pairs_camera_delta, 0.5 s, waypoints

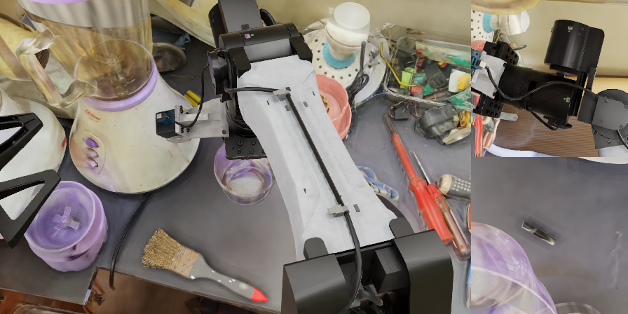R 13 -29 648, -3 24 97, -6 -97 24, 5. L -182 -1 413, 71 -52 47, 18 -51 -84, 94. Camera 666, 0 -45 -89

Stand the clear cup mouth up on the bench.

R: position x=+0 y=+16 z=+3 rotation rx=-3.4 ry=+1.3 rz=-0.6 grip=-5 | L: position x=+0 y=+0 z=+0 rotation rx=+0.1 ry=+0.0 rz=+0.0 grip=+1
